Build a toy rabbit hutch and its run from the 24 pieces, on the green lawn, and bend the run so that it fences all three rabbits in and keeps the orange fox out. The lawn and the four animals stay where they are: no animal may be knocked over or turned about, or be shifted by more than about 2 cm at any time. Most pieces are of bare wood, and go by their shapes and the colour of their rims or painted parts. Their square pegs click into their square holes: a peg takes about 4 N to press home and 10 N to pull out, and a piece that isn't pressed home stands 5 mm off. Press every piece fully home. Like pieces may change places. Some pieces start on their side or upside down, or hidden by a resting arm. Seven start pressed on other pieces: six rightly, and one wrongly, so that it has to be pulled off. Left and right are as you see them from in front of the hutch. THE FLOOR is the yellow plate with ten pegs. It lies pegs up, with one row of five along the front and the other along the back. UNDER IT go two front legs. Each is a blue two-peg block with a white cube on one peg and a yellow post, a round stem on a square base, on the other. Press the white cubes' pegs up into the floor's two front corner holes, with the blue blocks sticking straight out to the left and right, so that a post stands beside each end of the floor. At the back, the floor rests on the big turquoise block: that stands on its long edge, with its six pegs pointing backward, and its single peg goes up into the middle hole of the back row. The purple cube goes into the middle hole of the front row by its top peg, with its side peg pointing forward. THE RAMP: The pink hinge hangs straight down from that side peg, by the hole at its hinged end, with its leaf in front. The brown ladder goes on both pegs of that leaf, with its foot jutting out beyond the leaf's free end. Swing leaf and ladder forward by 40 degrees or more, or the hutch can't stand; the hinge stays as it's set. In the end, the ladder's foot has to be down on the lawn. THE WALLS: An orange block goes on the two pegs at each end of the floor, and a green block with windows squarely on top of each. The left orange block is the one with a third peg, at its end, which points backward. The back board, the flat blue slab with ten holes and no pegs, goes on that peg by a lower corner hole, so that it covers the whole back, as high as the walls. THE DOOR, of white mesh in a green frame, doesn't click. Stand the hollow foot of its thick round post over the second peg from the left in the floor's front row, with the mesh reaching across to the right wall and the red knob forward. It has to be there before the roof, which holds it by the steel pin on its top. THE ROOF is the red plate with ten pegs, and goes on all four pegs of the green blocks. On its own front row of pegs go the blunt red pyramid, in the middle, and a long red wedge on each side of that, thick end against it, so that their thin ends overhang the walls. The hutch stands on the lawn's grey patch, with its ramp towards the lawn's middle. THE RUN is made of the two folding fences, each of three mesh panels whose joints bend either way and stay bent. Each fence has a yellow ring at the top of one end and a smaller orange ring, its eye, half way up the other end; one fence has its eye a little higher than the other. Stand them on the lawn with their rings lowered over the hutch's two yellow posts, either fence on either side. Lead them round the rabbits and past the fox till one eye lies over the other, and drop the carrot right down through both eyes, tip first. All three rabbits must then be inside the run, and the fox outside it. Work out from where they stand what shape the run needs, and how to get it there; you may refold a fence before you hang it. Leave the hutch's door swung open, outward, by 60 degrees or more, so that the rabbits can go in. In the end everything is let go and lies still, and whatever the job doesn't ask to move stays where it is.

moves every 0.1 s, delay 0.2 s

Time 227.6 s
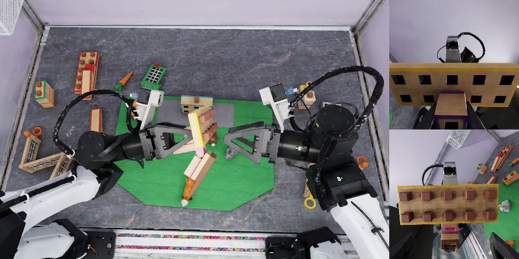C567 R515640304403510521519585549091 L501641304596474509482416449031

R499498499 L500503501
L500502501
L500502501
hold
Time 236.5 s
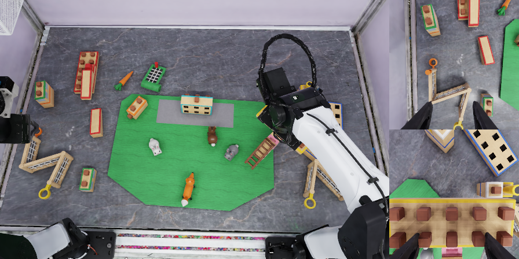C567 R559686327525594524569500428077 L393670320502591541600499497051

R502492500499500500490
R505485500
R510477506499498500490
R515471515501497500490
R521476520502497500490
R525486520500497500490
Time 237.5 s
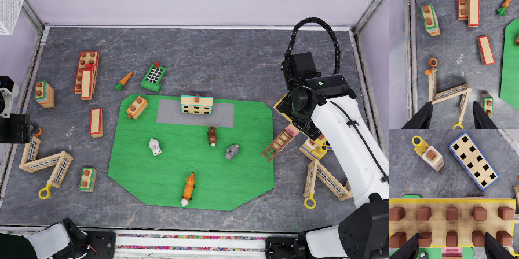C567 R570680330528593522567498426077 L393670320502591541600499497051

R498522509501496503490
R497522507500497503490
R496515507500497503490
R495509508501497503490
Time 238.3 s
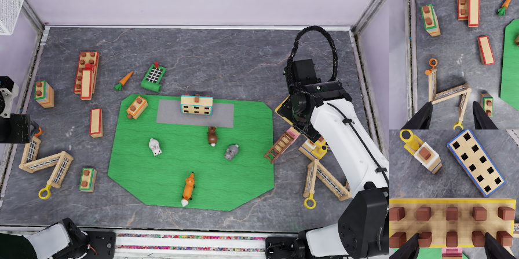C567 R573688332528593522569497427077 L393670320502591541600499497051

R496502505501498502490
R497502504
R498501502
hold
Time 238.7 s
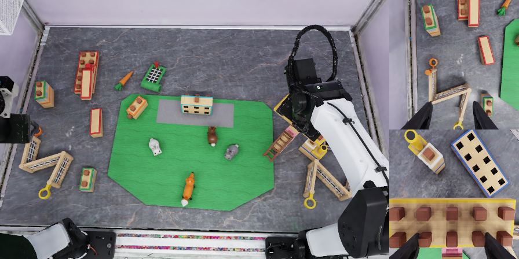C567 R572688333526594524570499428077 L393670320502591541600500497051

hold
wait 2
R500504499
R500508498
R500510499
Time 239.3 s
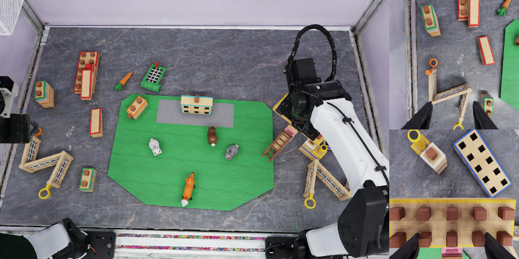C567 R572688333526594524570499429077 L393670320501591541600500497051

R500509500
R500507502
R500507503
R500505502
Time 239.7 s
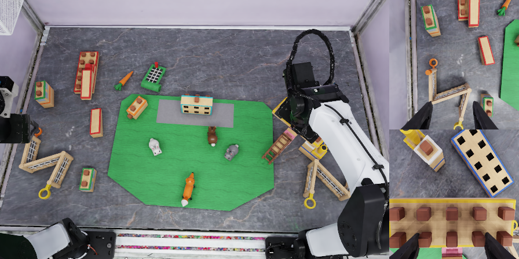C567 R572692332526594523570498429077 L393670320501591541600500497051

R500502502
hold
hold
hold
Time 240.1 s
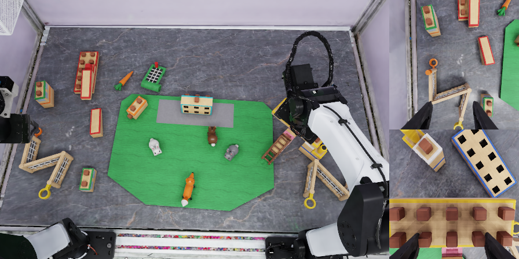C567 R572693333526594523570498429077 L393670320501591541600500497051

hold
hold
hold
hold
hold
hold
hold
R499499500499500501490
R500498501
R499499501
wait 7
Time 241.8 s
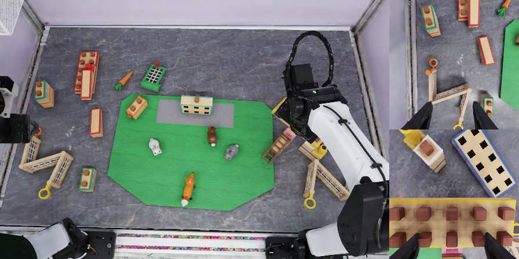C567 R572693333526594524570498429077 L393670320501591541600500497051

hold
hold
hold
R499502500501499501490
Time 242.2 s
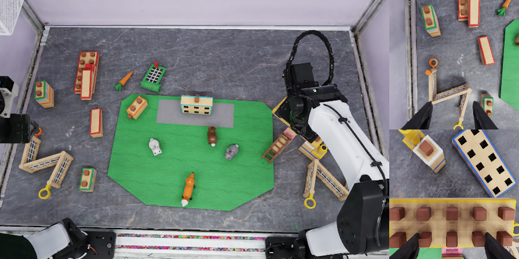C567 R572693333526594523570498429077 L393670320501591541600500497051

R500505500
R497511497499499503490
R493517494498500506490
R490524490495500508490
R487532485492501510490
R487532486492501510490
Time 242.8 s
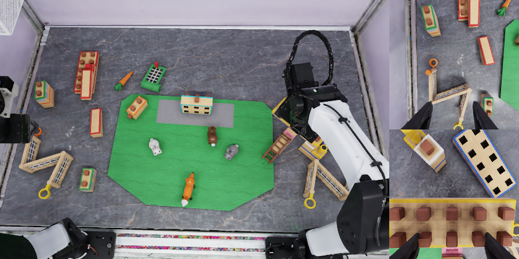C567 R572693333525594523571498430077 L393670320501591541600500497051

R487531486492501510490
R492526489494501507490
R496521493497501504490
R498516497499500502490
R500511500501500501490
R500511500
R500511500
R500512500
R500512500
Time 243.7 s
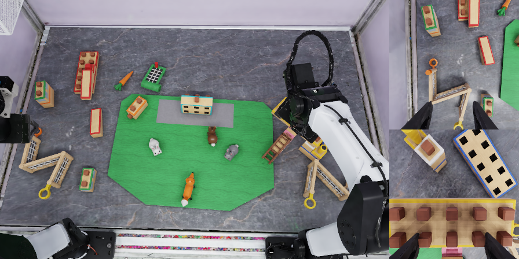C567 R572693333525594524571498430077 L393670320501591541600500497051

R500512500
R500512499
R500511499
R500512499
R500512499
R500511499
R500512499
R500512499
R500512499
R500508498
R500504497500501501490
R500499498
R500495499
R500492499500500500490
R500488500
R501489500
R501490501
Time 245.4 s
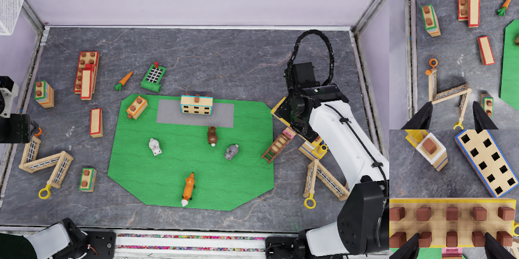C567 R571693333523595523572500430077 L393670320501591541600500497051

R502493500
R502494500
R503494500
R502493501502501498490
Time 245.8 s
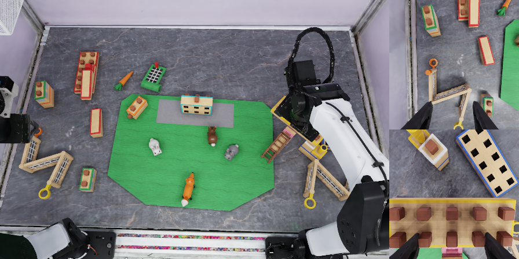C567 R571692333523595523572499430077 L393670320501591541600500497051

R503494501502501498490
R503494501502501498490
R504495500502501498490
R503496500
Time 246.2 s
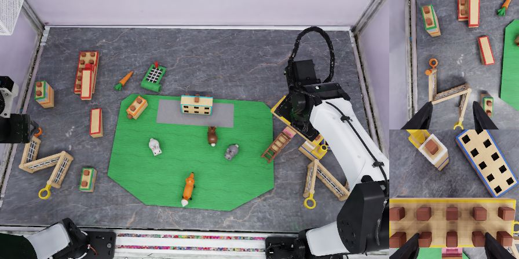C567 R571691333523595523572499430077 L393670320501591541600500497051

R503496500
R502496500
R501497500
R500498500
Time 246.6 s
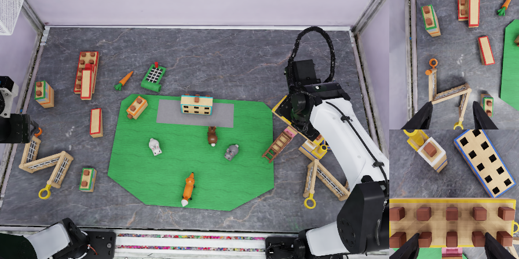C567 R572691333524594523571499430077 L393670320501591541600500497051

hold
hold
hold
hold
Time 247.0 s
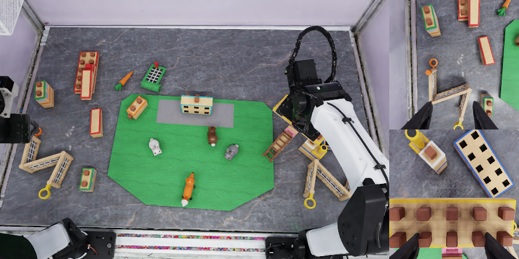C567 R572690334525594524571499430077 L393670320501591541600500497051

R500504500
R500508500
R500511500
R500514499
R500512498
R500509499
R500507500
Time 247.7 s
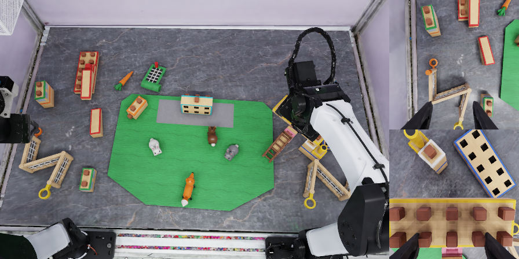C567 R572692333525594524571499430077 L393670320501591541600500497051

R500507500
R500507499
R500506498
R499504499
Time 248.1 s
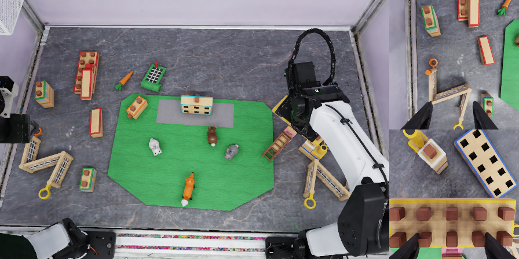C567 R572692334525594525571500430077 L393670320501591541600500497051

R499503500
R500502500
R500502500
R499502500
R499502500
R500502500
R500502500
R499502500
R499502500
R500502500
hold
R499500500
R499497499
R499498499
R499499500
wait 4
R499498500
R498497500
R498498500
R498499500
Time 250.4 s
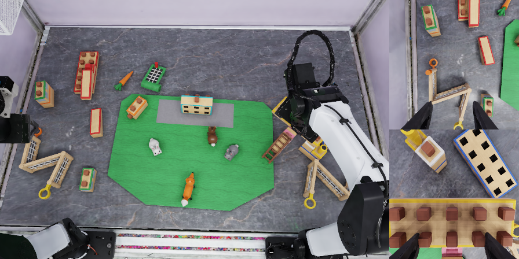C567 R572693333525594524571499430077 L393670320501591541600500497051

R499498500
R499498500
R499496500
R499495500
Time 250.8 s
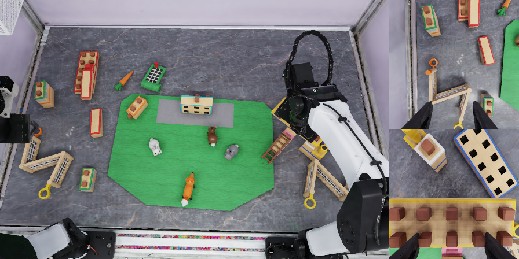C567 R572694333525594523571498430077 L393670320501591541600500497051

R499495500
R499496500
R499496500
R499496500
R499496500
R500496500
R500496500
R500497500
hold
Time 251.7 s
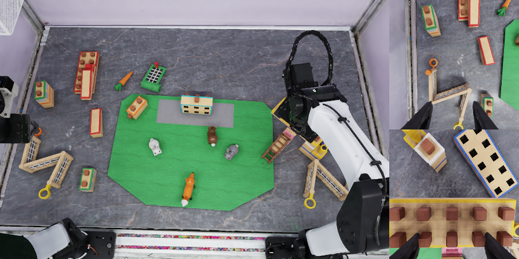C567 R572693333525594523571499430077 L393670320501591541600500497051

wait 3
R500503501
R501506501
R498512498499500503490
R495518495497500505490
R492525490494501507490
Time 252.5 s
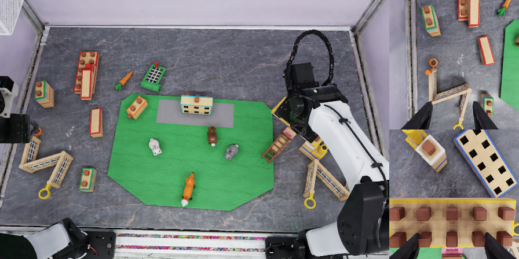C567 R571693333524594524571500430077 L393670320501591541600500497051

R488533485491501509490
R488533486491501509490
R489533486491501508490
R493527490493501505490
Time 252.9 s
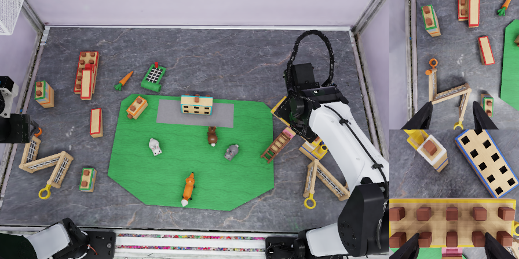C567 R571693333524594525571501430077 L393670320501591541600500497051

R498522494495501502490
R500517497497500501490
R502512500500500500490
R501513500
R500513500
R500513500
R500513500
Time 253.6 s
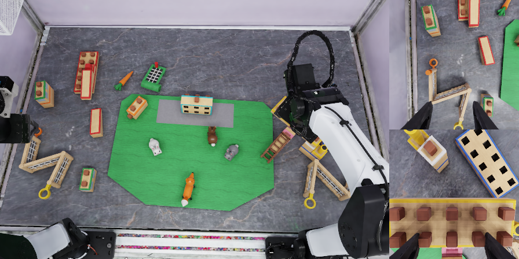C567 R571693333524594526571501430077 L393670320501591541600500497051

R501513500
R501513500
R500513500
R499513500
R500507501
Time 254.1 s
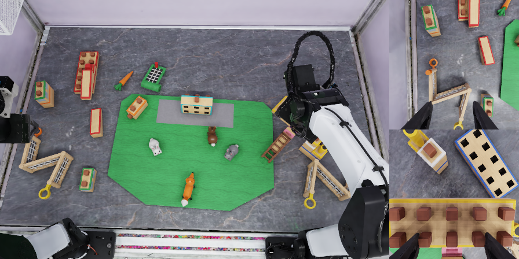C567 R571694333524593526571501430077 L393670320501591541600500497051

R499507499
R499506500
R499504500
R499502500
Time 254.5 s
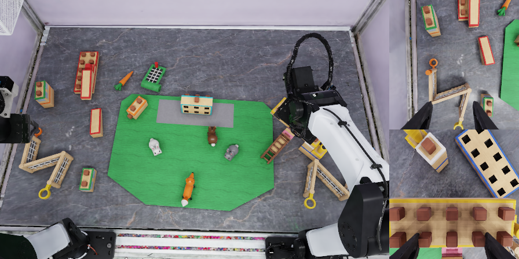C567 R572695334524594526571501430077 L393670320501591541600500497051

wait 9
R500492500
R500482500
R500482500
R500482500
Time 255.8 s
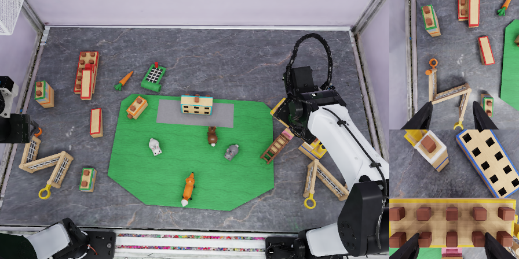C567 R571695334524594525572500430077 L393670320501591541600500497051

R502483499
R504484500
R504484501502500497490
R504483501503500497490
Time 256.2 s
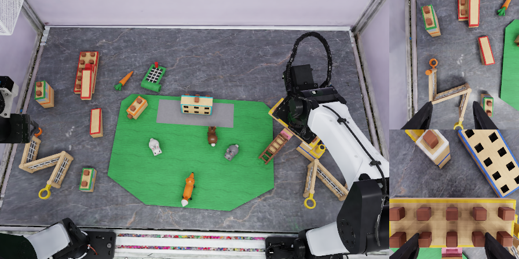C567 R570695333521595524572501430077 L393670320501591541600500497051

R504485501503500497490
R504488500502500497490
R504490500502500498490
R504491501503500498490
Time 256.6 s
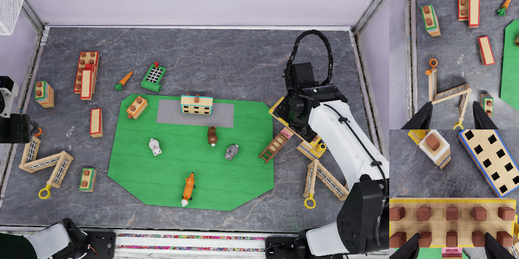C567 R570693333521595523572501430077 L393670320501591541600500497051

R503494501
R502497501
hold
R500503500
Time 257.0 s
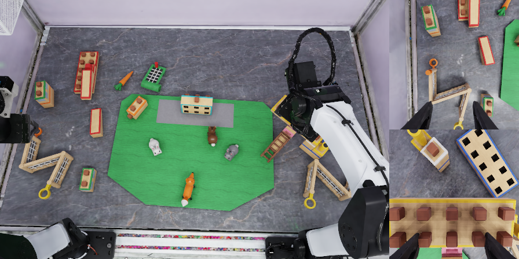C567 R571690334523594526571502430077 L393670320501591541600500497051

R499503500
R499503500
R499503500
R500503500
R500503500
R500503499
R500503499
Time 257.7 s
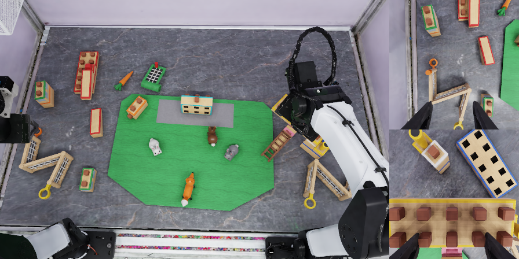C567 R571690334523594527571502430077 L393670320501591541600500497051

R500503498
R500502499
hold
hold
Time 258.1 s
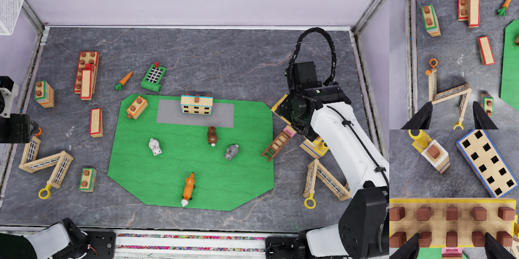C567 R571691334523594526572502430077 L393670320501591541600500497051

hold
R505488498494503500490
R511476496490506500490
R513460502488513500490
R514452504489520501490
R505450521498533503490
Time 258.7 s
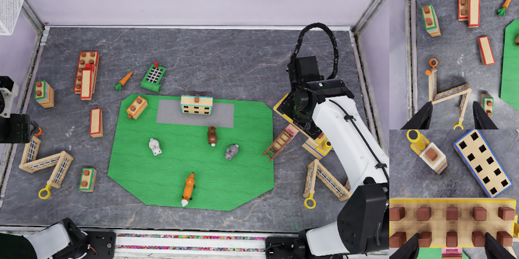C567 R574684336524595521569499427077 L393670320501591541600500497051

R499452534506544505490
R488471526509549505490
R482489510509551505490
R481519485499541501490
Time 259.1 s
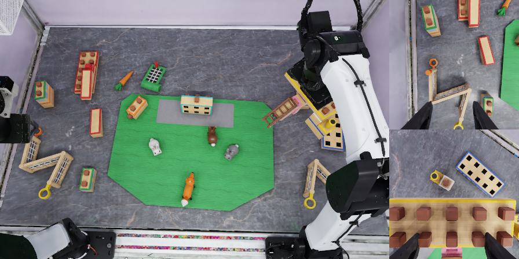C567 R574667352526594523541511409077 L393670320501591541600500497051

R484536477492532498490
R496542478489523496490
R506544479487517495490
R512537482490512495490
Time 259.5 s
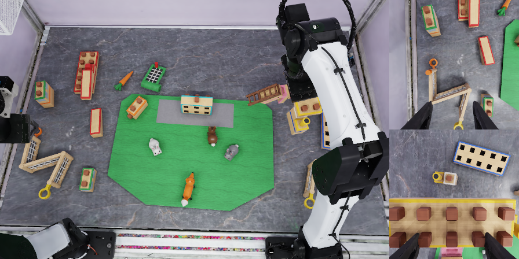C567 R567674349530594513510510401077 L393670320501591541600500497051

R513531485495508496490
R510519491498506497490
R508506495500504498490
R505493500503504499490
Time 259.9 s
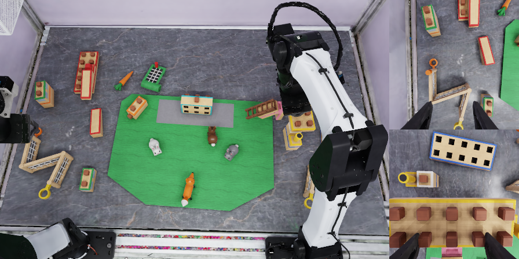C567 R569687343534594500503499400077 L393670320501591541600500497051

R505492498502503499490
R505492496501503499490
R505492495500503499490
R505492494
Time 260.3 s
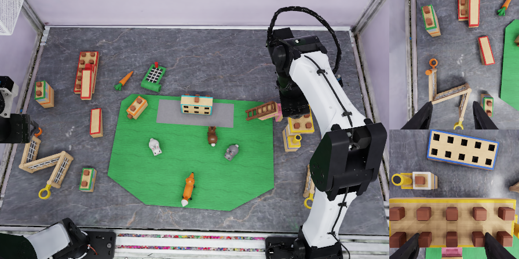C567 R569688345534594502502501400077 L393670320501591541600500497051

R504493494
R502494495
R501497497
hold
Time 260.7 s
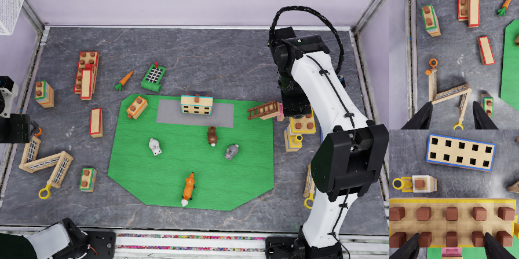C567 R570686344534594502500502400077 L393670320501591541600500497051

hold
hold
hold
hold
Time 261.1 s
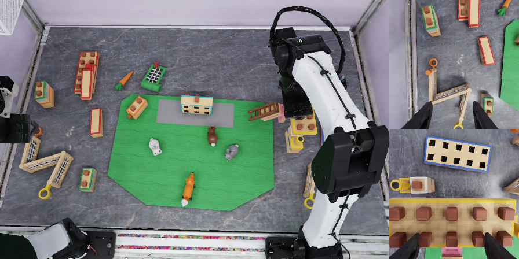C567 R570686343535594501499501400077 L393670320501591541600500497051

hold
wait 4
R501493499
R503484498
R507473499502499500490
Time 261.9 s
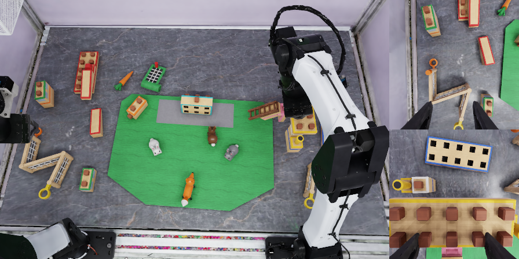C567 R570685343534594501499502400077 L393670320501591541600500497051

R510468499503499500490
R514463497505498500490
R517457496507497501490
R522454495510497500490
